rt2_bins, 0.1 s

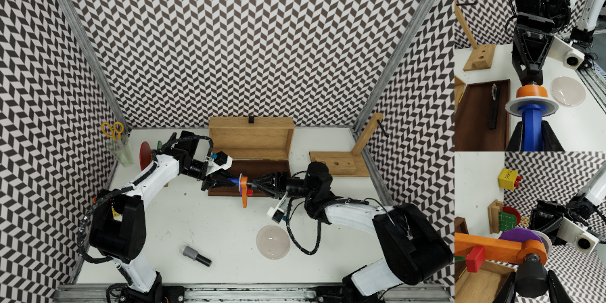R 291 -26 214, 17 99 -5, -22 9 97, 32. L 302 53 212, -13 -92 -38, -99 16 -3, 21. Camera -119 57 879, 63 1 -77, 0 -100 -2

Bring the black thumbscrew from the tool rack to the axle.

0 128 128 128 133 159 126 255 128 128 128 128 128 128 255
